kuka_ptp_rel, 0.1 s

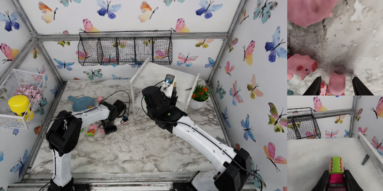R joints 43 79 75 -23 68 25, 357 -193 359, 86 -47 -18, -48 -88 0, 25. L joints -33 117 81 -55 -17 33, 334 154 27, 13 27 -96, -90 -38 -23, 51. Camera -122 -61 893, 63 -1 -77, -1 -100 0

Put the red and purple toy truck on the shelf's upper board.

R: GRIP(22.0)
L: PTP_REL {A1 -0.01, A2 -0.01, A3 0.04, A4 -0.10, A5 0.03, A6 -0.01}
L: GRIP(51.3)
